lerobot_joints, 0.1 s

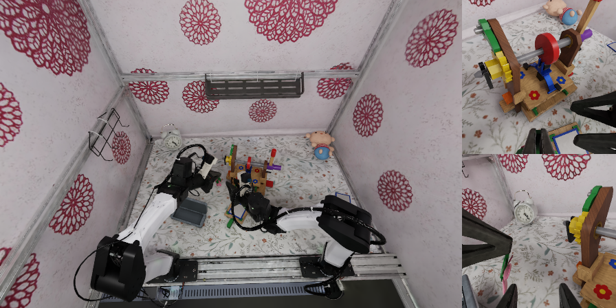R joints 60 98 41 49 27 18, 296 58 189, 84 54 -11, 50 -83 -24, 34. L joints -16 72 46 -9 33 11, 320 116 213, 52 -72 -47, -76 -64 13, 4. Camera -133 65 891, 64 -1 -77, -3 -100 -1
{"right_j1.pos": 60.1, "right_j2.pos": 98.5, "right_j3.pos": 41.1, "right_j4.pos": 49.3, "right_j5.pos": 27.1, "right_j6.pos": 18.2, "right_grip.pos": 34, "left_j1.pos": -16.1, "left_j2.pos": 71.7, "left_j3.pos": 46.3, "left_j4.pos": -9.1, "left_j5.pos": 32.9, "left_j6.pos": 11.3, "left_grip.pos": 4}

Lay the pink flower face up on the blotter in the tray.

{"right_j1.pos": 61.8, "right_j2.pos": 101.5, "right_j3.pos": 41.0, "right_j4.pos": 59.3, "right_j5.pos": 28.8, "right_j6.pos": 18.8, "right_grip.pos": 33, "left_j1.pos": -15.1, "left_j2.pos": 72.0, "left_j3.pos": 45.9, "left_j4.pos": -1.8, "left_j5.pos": 34.8, "left_j6.pos": 7.2, "left_grip.pos": 0}
